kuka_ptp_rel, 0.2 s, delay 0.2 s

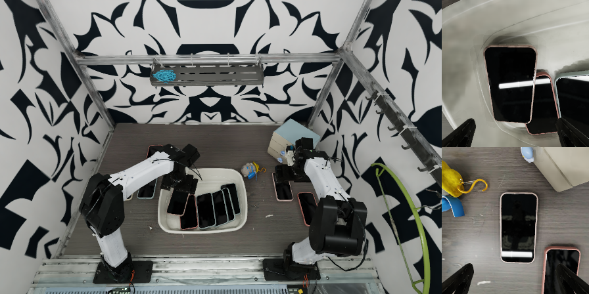R joints -8 86 66 -53 -4 -8, 321 -337 114, 28 3 -96, 2 -100 -3, 90. L joints -37 106 85 -71 -5 -27, 279 117 95, 3 9 -100, -16 -98 -9, 90. Camera -128 -42 885, 63 -1 -78, -2 -100 0

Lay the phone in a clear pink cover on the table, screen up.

R: GRIP(90.6)
L: PTP_REL {A1 0.03, A2 -0.23, A3 -0.15, A4 0.12, A5 0.05, A6 0.05}
